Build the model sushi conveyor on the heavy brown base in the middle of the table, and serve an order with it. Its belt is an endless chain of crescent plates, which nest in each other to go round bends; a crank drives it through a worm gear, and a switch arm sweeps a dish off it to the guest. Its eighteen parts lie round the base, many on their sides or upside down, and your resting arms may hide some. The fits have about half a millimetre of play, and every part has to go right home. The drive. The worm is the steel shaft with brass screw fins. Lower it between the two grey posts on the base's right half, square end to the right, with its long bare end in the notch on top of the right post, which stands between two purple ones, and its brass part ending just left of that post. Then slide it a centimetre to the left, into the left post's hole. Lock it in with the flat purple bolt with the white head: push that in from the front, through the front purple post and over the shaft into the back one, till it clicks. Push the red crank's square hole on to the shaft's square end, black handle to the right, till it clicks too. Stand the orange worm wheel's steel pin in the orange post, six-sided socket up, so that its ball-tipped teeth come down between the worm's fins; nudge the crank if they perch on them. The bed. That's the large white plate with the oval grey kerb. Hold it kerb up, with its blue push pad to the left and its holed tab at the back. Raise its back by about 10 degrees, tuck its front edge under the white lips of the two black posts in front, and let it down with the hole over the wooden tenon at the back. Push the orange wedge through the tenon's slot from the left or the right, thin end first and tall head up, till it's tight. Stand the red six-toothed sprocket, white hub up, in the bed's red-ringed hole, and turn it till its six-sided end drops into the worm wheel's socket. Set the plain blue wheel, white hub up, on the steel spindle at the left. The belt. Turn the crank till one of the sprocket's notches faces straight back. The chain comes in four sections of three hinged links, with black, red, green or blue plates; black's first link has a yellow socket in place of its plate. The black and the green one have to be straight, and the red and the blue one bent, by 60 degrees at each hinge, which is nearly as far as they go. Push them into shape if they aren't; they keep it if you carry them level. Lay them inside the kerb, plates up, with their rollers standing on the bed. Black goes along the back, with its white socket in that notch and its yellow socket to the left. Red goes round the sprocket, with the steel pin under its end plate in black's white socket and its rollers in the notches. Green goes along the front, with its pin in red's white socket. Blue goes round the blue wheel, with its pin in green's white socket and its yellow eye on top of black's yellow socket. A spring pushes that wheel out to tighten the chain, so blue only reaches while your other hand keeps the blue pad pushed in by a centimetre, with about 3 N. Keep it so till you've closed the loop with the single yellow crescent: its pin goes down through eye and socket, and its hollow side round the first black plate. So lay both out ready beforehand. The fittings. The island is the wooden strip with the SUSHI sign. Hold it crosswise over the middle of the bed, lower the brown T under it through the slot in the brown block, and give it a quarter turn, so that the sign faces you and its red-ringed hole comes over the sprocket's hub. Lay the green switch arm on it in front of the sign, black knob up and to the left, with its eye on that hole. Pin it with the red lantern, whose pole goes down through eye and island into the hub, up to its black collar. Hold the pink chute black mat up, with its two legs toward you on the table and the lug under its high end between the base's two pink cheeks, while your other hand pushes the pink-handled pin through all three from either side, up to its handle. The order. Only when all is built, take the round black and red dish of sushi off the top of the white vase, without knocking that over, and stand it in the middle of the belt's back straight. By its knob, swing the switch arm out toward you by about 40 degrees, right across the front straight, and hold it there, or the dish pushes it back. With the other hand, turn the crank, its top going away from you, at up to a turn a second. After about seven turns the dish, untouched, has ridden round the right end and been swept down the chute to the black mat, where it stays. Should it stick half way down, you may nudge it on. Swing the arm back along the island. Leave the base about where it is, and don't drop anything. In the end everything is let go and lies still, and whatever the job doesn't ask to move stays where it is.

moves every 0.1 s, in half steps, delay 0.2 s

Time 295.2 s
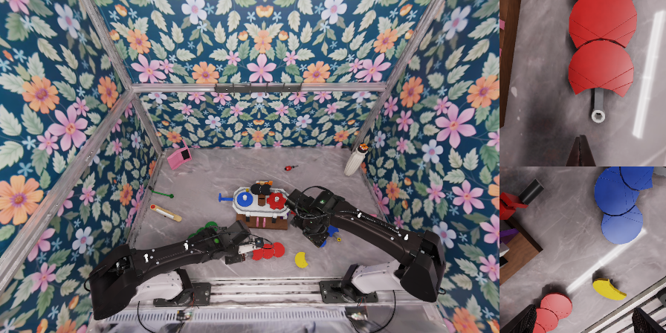C550 R553686331506599510570503429080 L491706321532592522513519403000

R517502508505500487500
R517502508504500484500
R517502508504500484500
R517502508504500484500
R517502508505500487500
R517502510505500487500
R515502510503500488500
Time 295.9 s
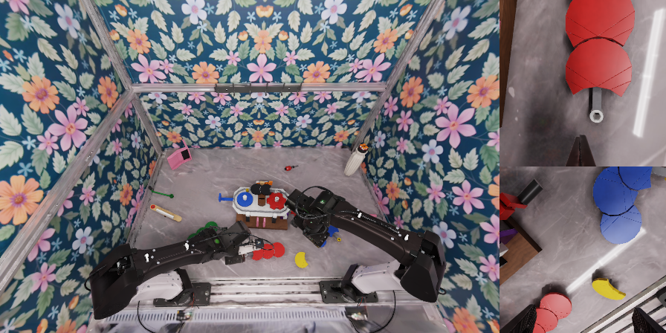C550 R553686330507599511570503429080 L491707321532592522512519403000

R513504507503500488500
R511504507503500488500
R511504507503500488500 L502506504488500499500
R511504507503500490500 L501512506476500497500
R511504507503500490500 L505516509464500494500
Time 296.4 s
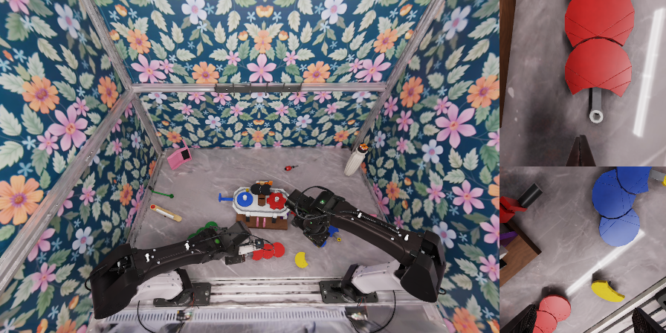C550 R553686331508599511570503429080 L491707321531592522511519402000

R511504507503500490500 L515508512459500489500
R511504507503500490500 L521504508457504487500
R511504507503500490500 L522504502455506487500
R511504507503500490500 L519508494461506488500
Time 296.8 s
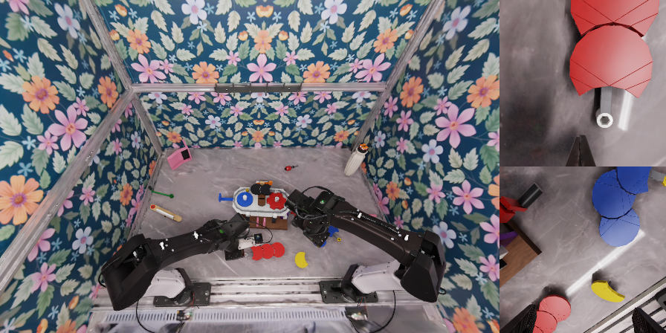C550 R553686331508599511570503429080 L491712324530595506514502401000

R510504505501500490500 L519512490469504489500
R508504503501500492500 L518510480479504492500
R504502500 L518508480487502493500
R502500500 L519500478493492491500
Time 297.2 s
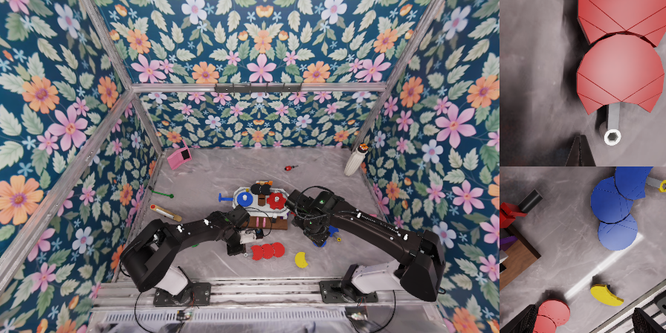C550 R555687331511599512570501429080 L492716323532594491513486402000

L513500471493482493500
L508500465492474495500
L502500464490468497500
L499500468492464499500
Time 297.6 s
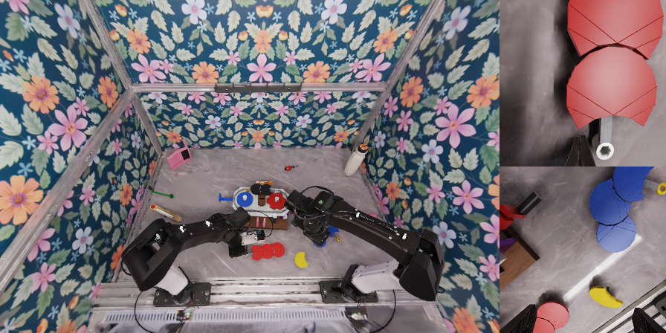C550 R555687332511598513570501429080 L495716321536593493516486402000

L499500472492462501500
L499500474492462501500
L498500478494462501500
L498500480494460501500
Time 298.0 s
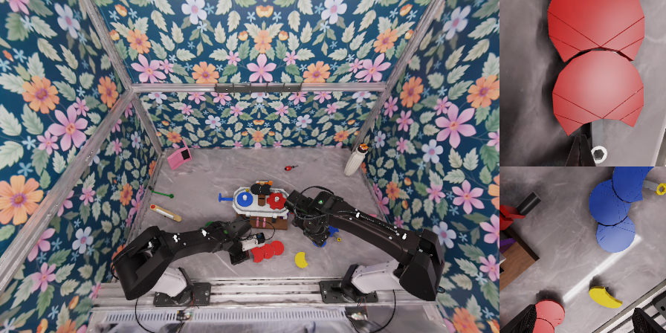C550 R555687331512598513570501429080 L496716316538592497529485405000

L498500480494460501500
L500500482494460501500
L502500484496462502500
L502500484496462500500
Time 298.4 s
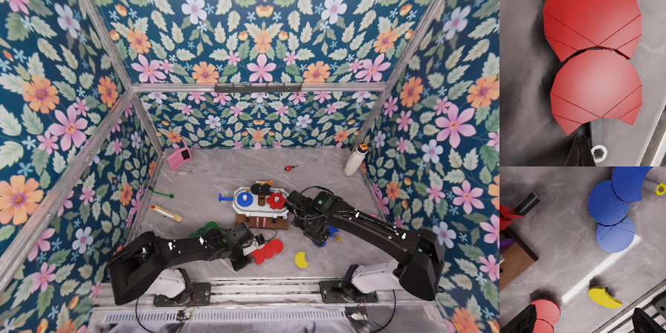C550 R555687331512598513570500429080 L497716313539592502543484411000

L502500486496462500500
L499500488496464500500
L499500490496466500500
L497500494496474500500
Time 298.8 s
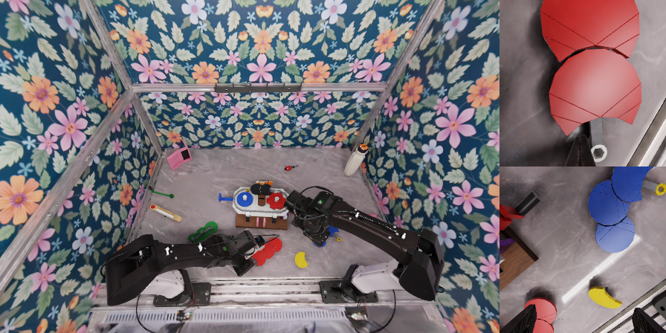C550 R555687331512598513570500429080 L499716310538592507554484418000

L494500497496480500500
L494500499496488502500
L494500499498492502500
L494500499498494502500
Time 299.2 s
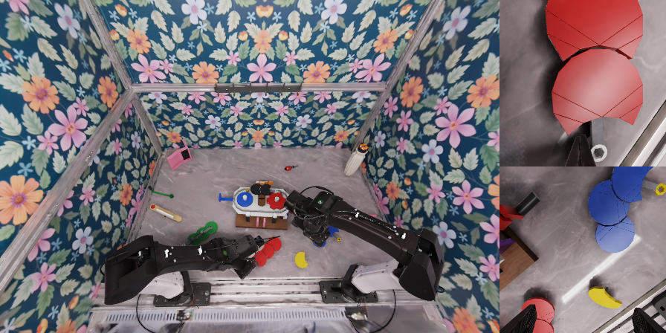C550 R555687331512598513570500429080 L499716309538592509561483423000

L494500499498494502500
L494500499
L494500499
L494500499
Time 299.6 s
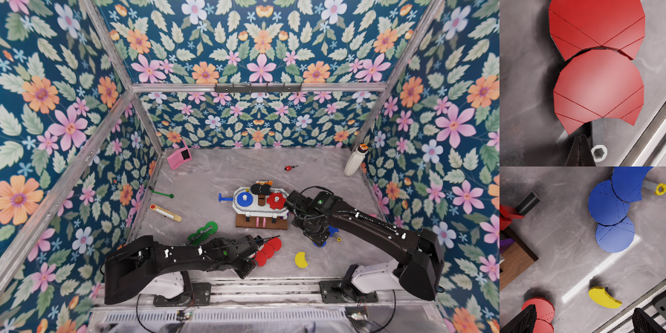C550 R555687331512598513570500429080 L499716309538592509562482423000

L494500499
L494500499
L494500499
L494500499
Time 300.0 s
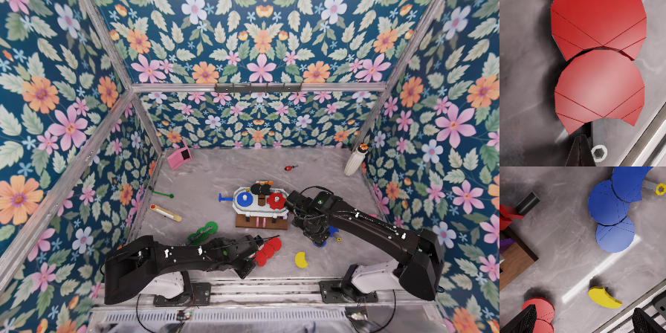C550 R555687331512598513570500429080 L499716309538592510563482424000

L486488502
L479474504
L477454506
L479440506
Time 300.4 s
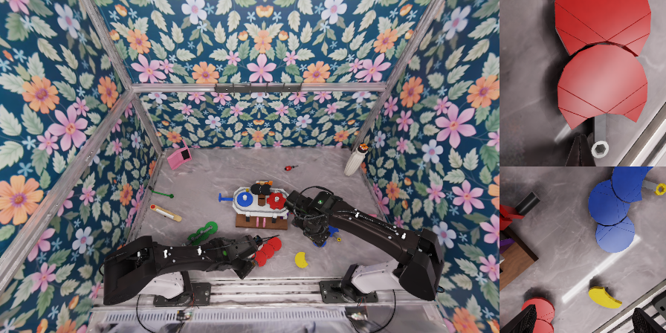C550 R555687331512598513570500429080 L497715309537593509563482425000

L485438506
L489444505
L482462514504498500500
L477474524506492501500
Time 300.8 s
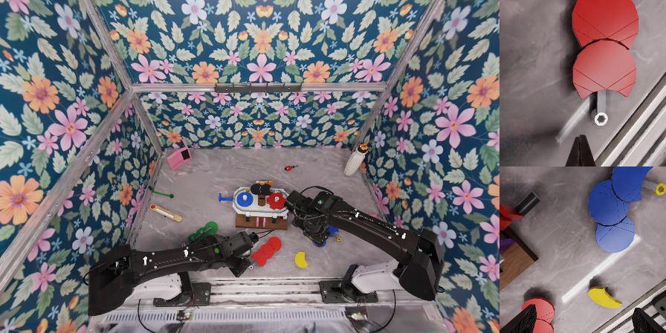C550 R555687331512598513570500429080 L494707310537592511565483426000

L469476541512484501532
L464472556516476502532
R482506498 L452468571522468502520
R464510496 L443466582526462503500
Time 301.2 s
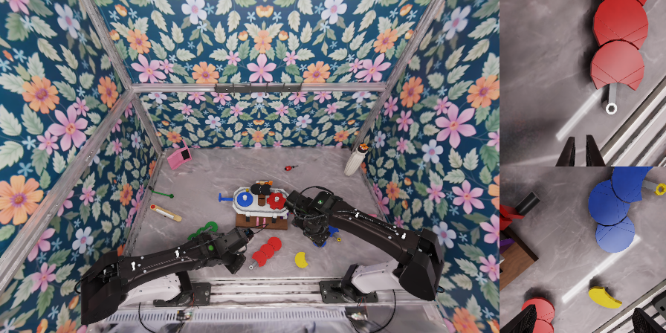C550 R555687331512598513570500429080 L489704313534592516571486431031

R434520495500498500500 L443464584526462503500
R414526495 L445468581526464503500
R396530495504500504500 L454470567522470504500
R388532496503502506500 L463472560522476504500
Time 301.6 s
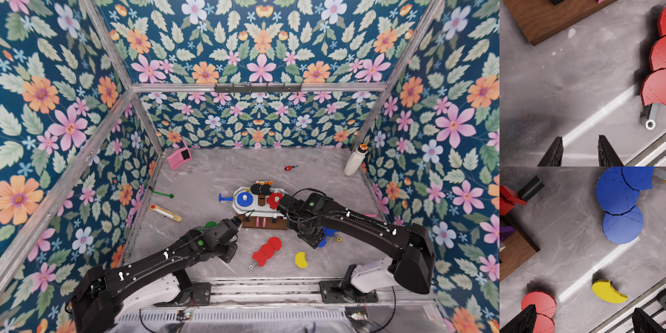C550 R547689329514598511573497431080 L479701325527591532585493447031

R394530496503504506500 L473474549518482502500
R402528497503506506500 L481474544516486500500
R430532498503506506500 L492474533514492500500
R452536501501506506500 L501476526512498497500
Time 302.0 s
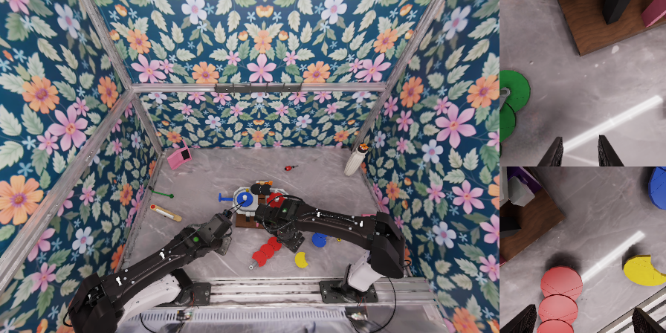C550 R530695328513598512574498433080 L473699331520589541591499458031

R477536504502504504500 L506478521510500497500
R487534505 L508478521510502497500
R496526504 L508480521508502497500
R502522500 L508480519508502497500
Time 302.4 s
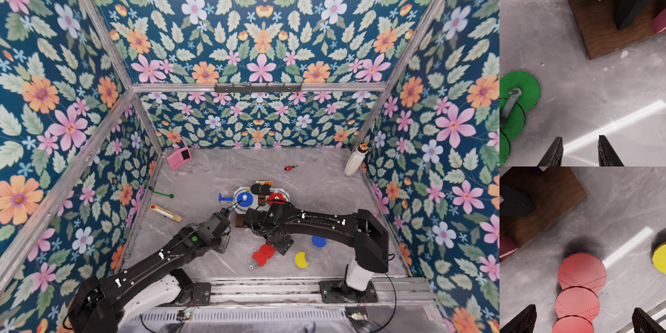C550 R523698328511599513573501432080 L472699331519589542591500459031

R506518499 L508480519509502495500
R506518497 L510478519509502495500
R508518497 L510480519509502495500
R508516497 L510480519509502495500
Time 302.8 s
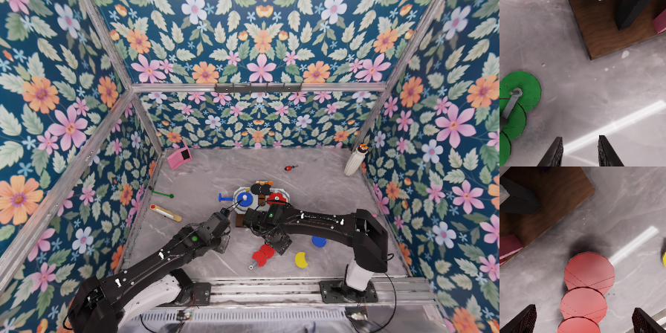C550 R522699329510599514573502432080 L472699332519589542591500459031

R511516495 L510480519509502495500
R511516495 L510480519509502495500
R511516495 L510480517509502495500
R510516497 L510480517509502495500
R508516497 L510480517509502495500
R508512497 L510480517509500495500
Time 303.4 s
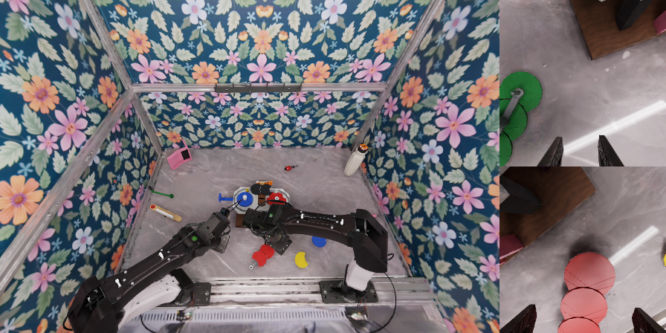C550 R523700329510599514573502432080 L472699332519589542591501459031

R506510499 L512480517509500495500
R506510499 L512480517509500495500
R506510499 L512480517509500495500
R506510499 L512480517509500495500
R504508498 L512480517509500495500
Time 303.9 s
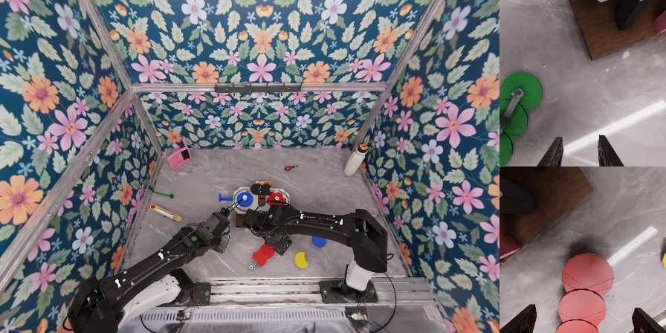C550 R523700328510599514573502432080 L472699332519589543591501459031

R502504500 L510484515506500497500
L505492509
L502498502
hold
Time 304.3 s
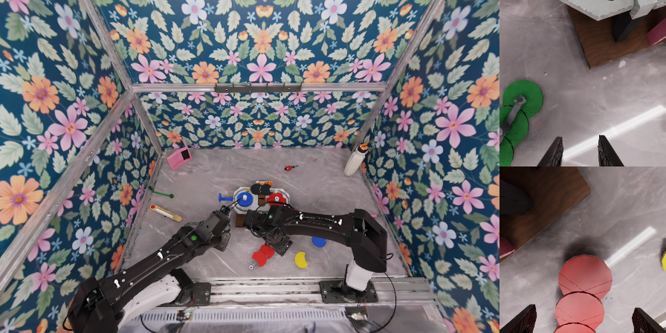C550 R523701328511599513573501432080 L473696334520587546591500459031

hold
R504518502
R506536503
R506548505
R501548506500502500500
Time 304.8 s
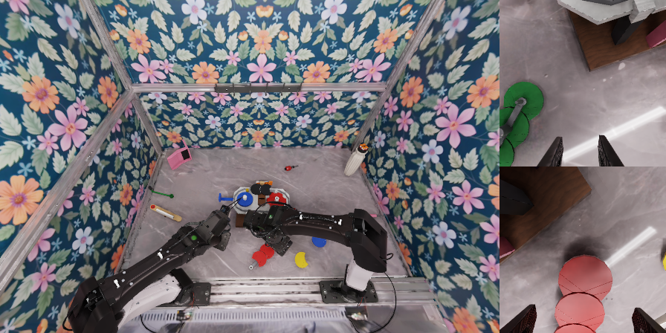C550 R524703328512598513573500432080 L473696334520587546591500459031

R495538510
R493530509
R495516508
R495508506
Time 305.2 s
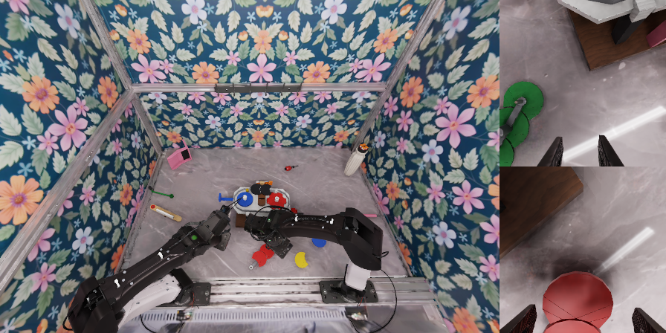C550 R525710328513598512573499431080 L473696334520587546591500459031

R495502506
R498500504
hold
hold
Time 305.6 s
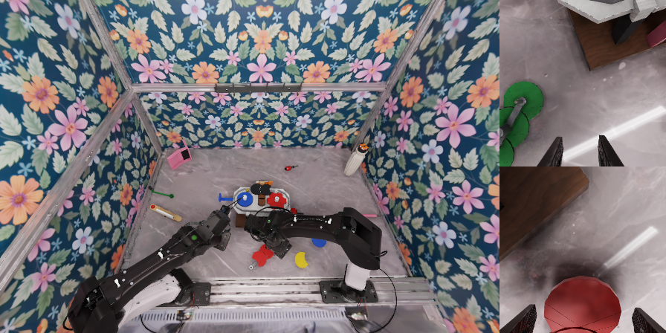C550 R525711329512599513572500431080 L473696334520587546591500459031

hold
R500500502500498500494
R500500502500498500494
R500500500500498500488
R500500500500498500488
R500500500500498500488
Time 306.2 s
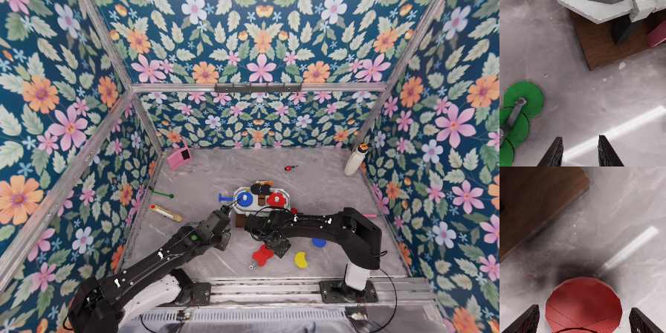C550 R525711329512599513572500431071 L473696334520587546591501459031

R500500500500498500488
R502500500500498500488
R502500500500498500488
R502500500500500500494
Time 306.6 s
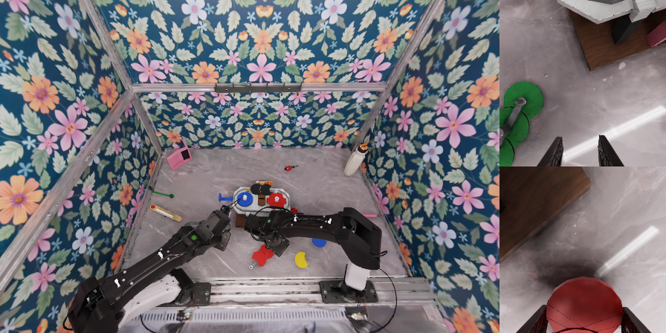C550 R524711329511599513572501431059 L473696334520587546591501459031

R502500500500500500494
R502500500500500500494
R502500500500500500504
hold
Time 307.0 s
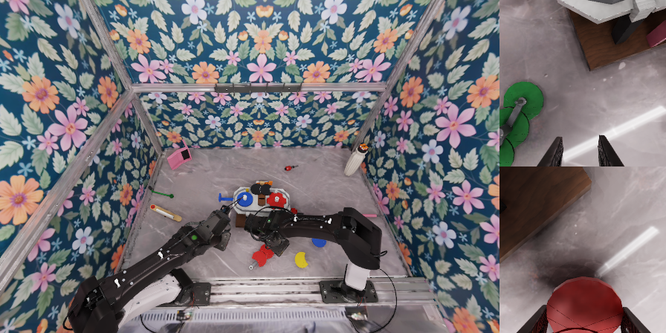C550 R524711329511599513573501431059 L473696334520587546591501459031

hold
R502488500
R502476500
R502462500
R502448498
R498440500
R494436501
R499436510
R504436515502498504500
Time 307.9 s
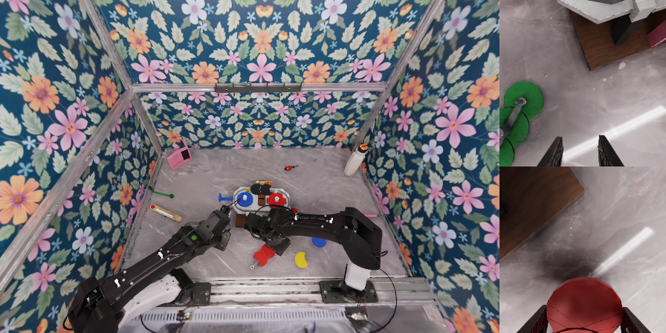C550 R525708329514598512572498431059 L473696334520587546591501459031

R513428526502494504500
R519418532502492504500
R527404545504488504500
R535396552504486504500
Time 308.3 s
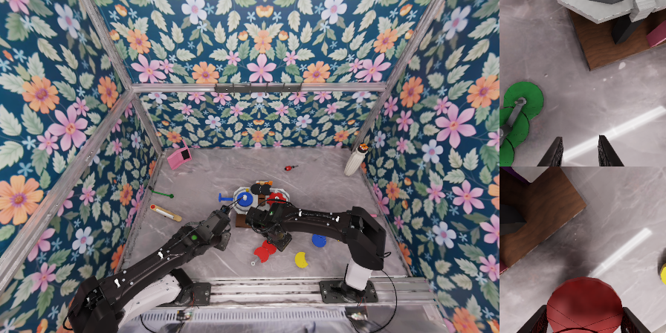C550 R527701332514598511573498431059 L473696334520587546591501459031

R544398561504484502500
R551402564502480502500
R552418560502478500500
R548432556502478500500
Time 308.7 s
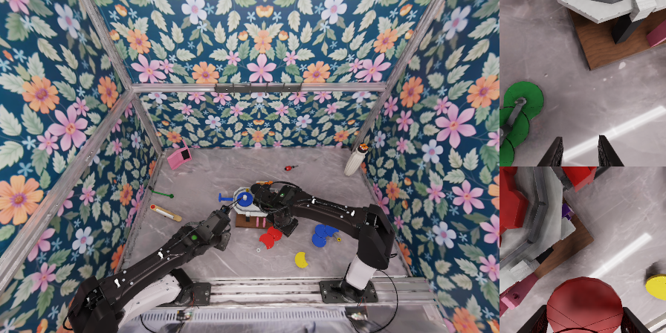C550 R533689343511599513575500434059 L473696334520587546591501459031

R539448547502478500500 L519496506505502494500
R530456541504480502500 L539490512511504493500
R519466532504482502500 L574480518522508484500
R511472525504486504500 L602468523531508477500
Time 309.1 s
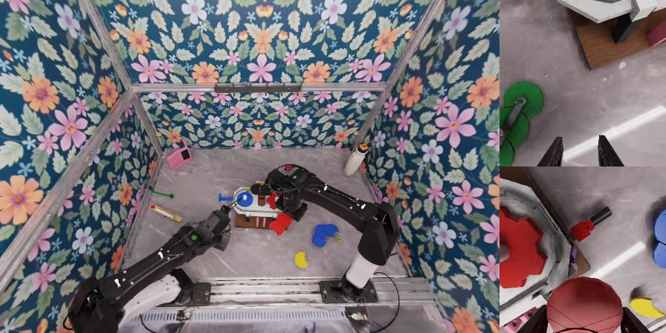C550 R541684352512598512579498438059 L474697334520587545591501457031

R502474516504490504500 L629454516544508467500
R497476510506492505500 L644446508551506459500
R491476507506494505500 L640438487557506454500
R491478505506496505500 L624438471560504450500
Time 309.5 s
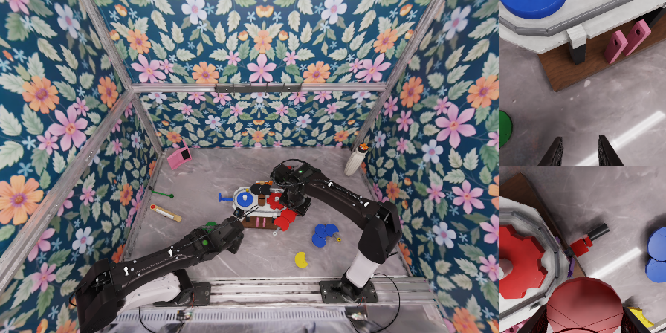C550 R544683355512598513581497442059 L493693333534576555584501446031

R491478505505498507500 L589438455560502448500
R491478505505498507500 L566434449558502446500
R491478505505498507500 L539436460550498451500
R489478505505498507500 L521440474543496456500
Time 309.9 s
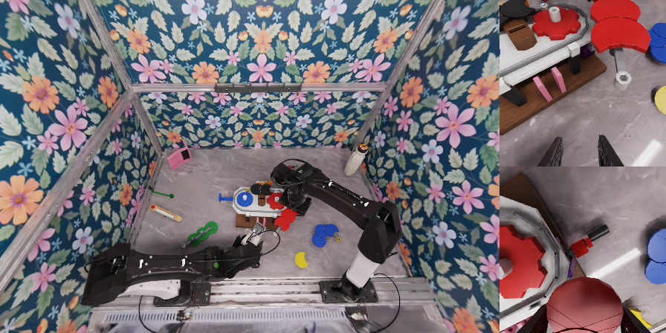C550 R544683355512598513582497443059 L511688322554551567577503436031

R489478505505500507500 L519456508530492467500
R491478505505500507500 L525474533519492476500
R491478505505500507500 L526484539510494483500
R491478505505500507500 L522488537505496487500
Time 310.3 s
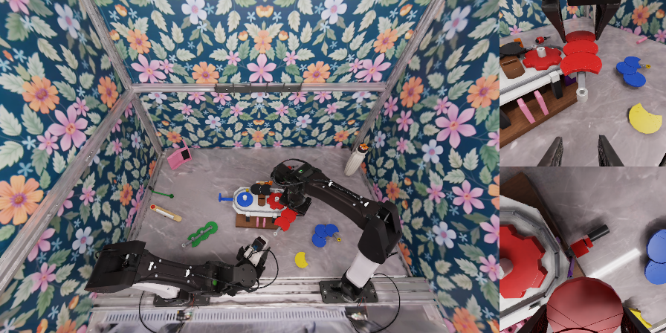C550 R544683355512598513582497443059 L515683320561531573576503435031

R489478505505500507500 L516484518504502486500
R491478505505500507500 L513484505501504488500
R491480505505500507500 L510484501501504490500
R492480503504500504500 L508488501501502492500
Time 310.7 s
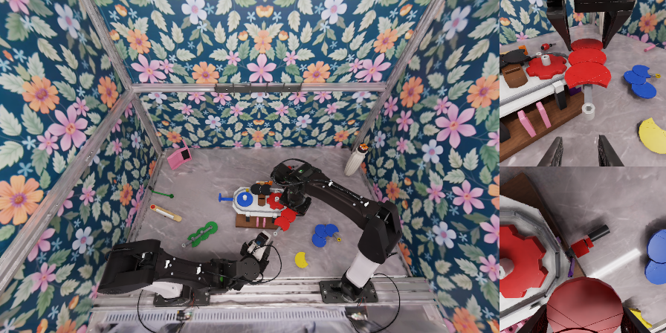C550 R544683355512598513582498443059 L517683324559528576578503438031

R492480503504500504500 L506490501499502492500
R492482503504500504500 L506490501499502492500
R494484501 L506492501499502494500
R494486501 L506492501499502492500
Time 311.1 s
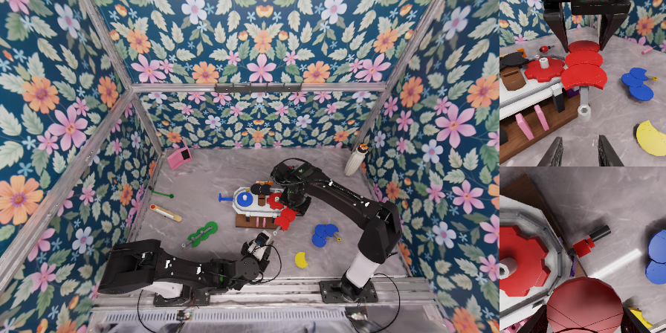C550 R544682356511598513582498443059 L517683324560528575578503437031

R494486501 L506492503499502494500
R494486501 L504492502499502494500
R494486501 L504492502499502494500
R494486501 L504492500499502494500
R494488501 L504492500501502494500
R496490500 L504492502501500494500
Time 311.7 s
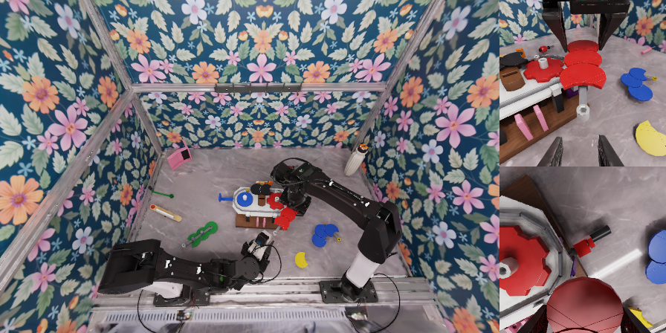C550 R543682356511598514582499443059 L518683324560528575578503437031

R496494498 L504492502501502494500
R496494498 L504492502499500494500
R496494498 L504492502499500494500
R496494498 L504492502499500494500
R496496498 L502494502499500494500
R496496498 L502494502499500494500
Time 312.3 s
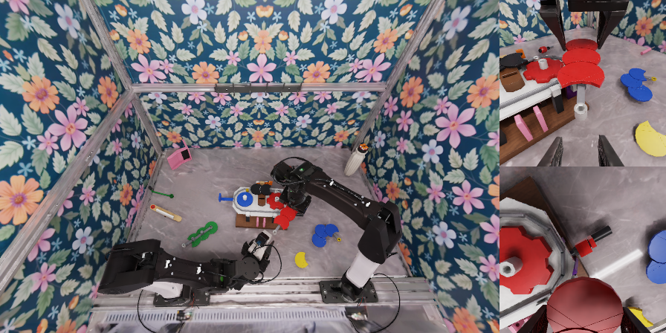C550 R543681356511598514582499443059 L518683324560527575578503437031

R496496498 L502496500499500494500
R496494498 L502496502499500494500
R496496498 L502494502499500494500
R496496498 L502496502499500494500
R496496500 L502496502499500494500
R496494500 L502496500499500494500
R496496498 L502496500499500494500
R496496498 L502494502499500494500
R496496498 L511502513499502494500
R496496498 L521508526499502492500
R496496498 L527510533501502492500
R496496498 L533502530501504490500
R496496498 L532488522501506488500
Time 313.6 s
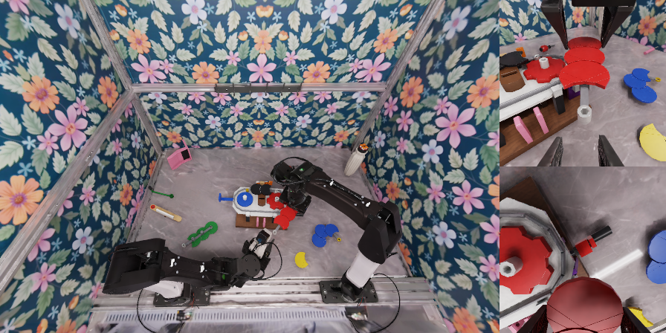C550 R543681356511598514582499443059 L519686328558529576579503438031

R496496498 L532484520502506486500
R498496500 L523486511501506490500
R498496500 L513490505501504492500
R500496500 L508490501501504494500
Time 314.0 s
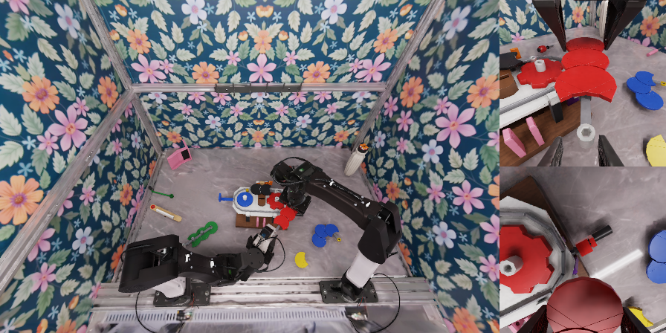C550 R543681356511598514582499443059 L523686331560527575578501438031

R500496500 L506490501503502494500
R500496500 L506490501503502494500
L504490500501502494500
L504492500
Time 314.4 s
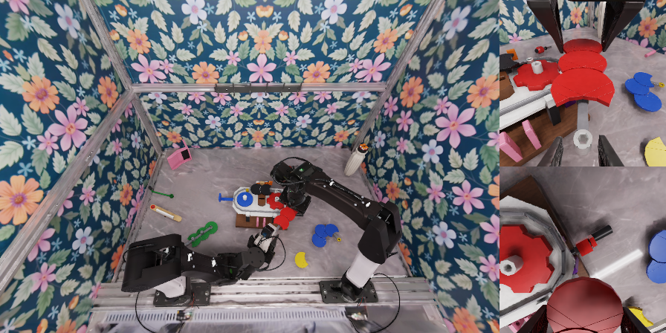C550 R543681356511598514582499443059 L523686331561527575578501437031

L504492500
L504492500
L504492500
L504494500
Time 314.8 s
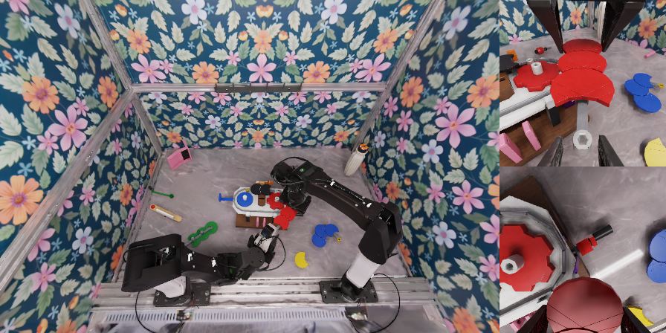C550 R543680356510598515583500443059 L523686331561527575578501437031

L502494500
L502494500
L502494502
L502494502
L502494502
L502494502
L502494502
L502494500
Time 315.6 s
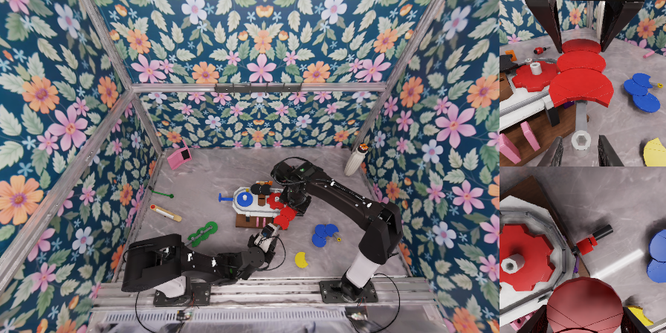C550 R543680356510598514583500443059 L524686331561527574577500436031

hold
hold
hold
hold
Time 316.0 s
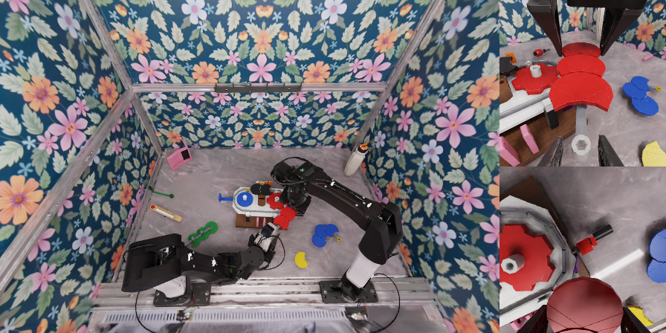C550 R543680356510598514583500443059 L524685331562525574577499436031

hold
hold
L500502500500500500480
L500502500500500500480
L498502500500500500489
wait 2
